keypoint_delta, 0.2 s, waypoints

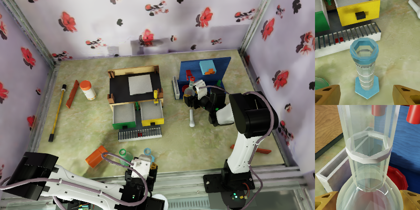R 151 786 550, -55 35 76, 81 0 58, 54. L -59 729 185, 19 50 84, 98 1 -22, 49. Camera 841, -2 85 52, 100 2 0

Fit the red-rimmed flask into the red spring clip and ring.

R498499514534498525468498478
